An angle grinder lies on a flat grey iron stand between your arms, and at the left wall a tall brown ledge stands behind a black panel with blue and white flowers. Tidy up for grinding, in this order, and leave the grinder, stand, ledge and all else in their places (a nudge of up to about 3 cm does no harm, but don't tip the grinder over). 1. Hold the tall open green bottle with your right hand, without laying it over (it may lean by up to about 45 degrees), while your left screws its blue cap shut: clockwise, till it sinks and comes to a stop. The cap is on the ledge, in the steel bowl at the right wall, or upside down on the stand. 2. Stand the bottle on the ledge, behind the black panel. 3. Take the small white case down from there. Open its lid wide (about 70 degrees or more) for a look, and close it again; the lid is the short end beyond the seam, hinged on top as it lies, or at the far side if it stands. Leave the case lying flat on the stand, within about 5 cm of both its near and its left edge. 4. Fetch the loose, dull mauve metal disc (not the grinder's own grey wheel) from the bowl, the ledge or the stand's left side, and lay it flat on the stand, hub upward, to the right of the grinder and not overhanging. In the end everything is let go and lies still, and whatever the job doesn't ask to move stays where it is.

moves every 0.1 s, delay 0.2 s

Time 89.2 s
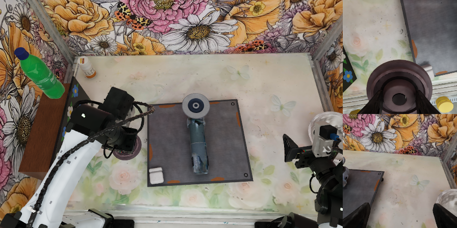C563 R589673319487532594599500513093 L458676313503599515598501478045

L531493513506496499490
L533492513507497499490
L541492513507498499490
L534491513507498498490
L534492513507497498490
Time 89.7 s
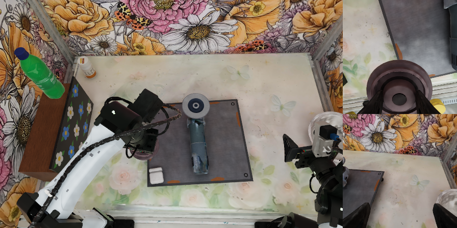C563 R589673319487532594599500513093 L473678314502599514597502475045

L535492513507497498490
L542492514507499498490
L535493511506499498490
L534493512506498498490
L535492512506498498490
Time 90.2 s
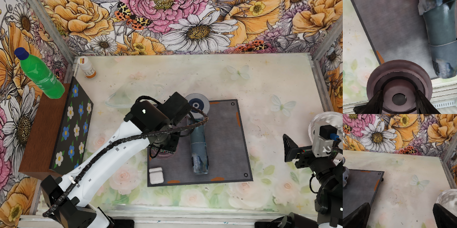C563 R589673319487532594599500513093 L488680315502599515596502472045

L542493512506499498490
L534493509505500499490
L533494508505499499490
L534493509505499499490
L540494509505499499490
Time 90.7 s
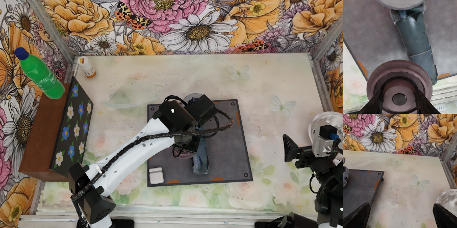C563 R589673319487532594599500513093 L503683316503599516595502469045

L532495506504500499490
L530499505504500499490
L530500506504499499490
L538501508505500498490
L531499506505500498490
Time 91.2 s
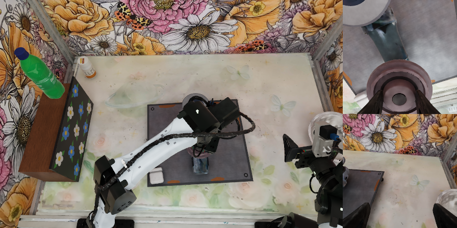C563 R589673319487532594599500513093 L516686317504599516594501466045

L529503504505500498490
L529504506506499497490
L537506509507500495490
L532503508506500495490
L532507508506500496490
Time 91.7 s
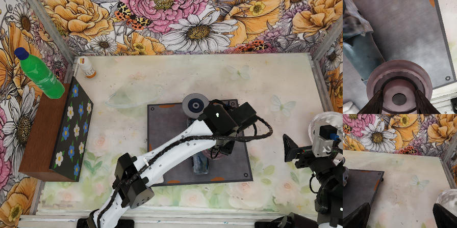C563 R589673319487532594599500513093 L529691317506598517593501464045

L532509509505500496490
L534512509505500496490
L525508507505500497490
L514508505504499499490
L508505505504498499490
